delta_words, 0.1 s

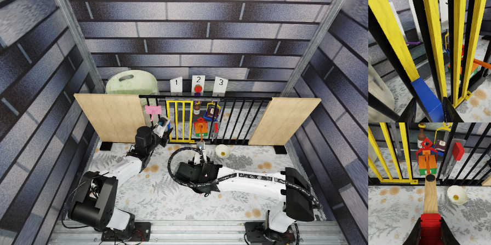R 85 701 387, 13 48 87, 99 -11 -9, 23. L -70 687 540, 51 21 83, 81 19 -55, 34. Camera 886, 1 77 64, 100 -1 0

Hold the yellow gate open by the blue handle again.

R left 6 up 12 away 8 tipaway 2 ccw 1 tipleft 5 close 23 L left 5 up 6 away 3 tipaway 1 ccw 2 close 1
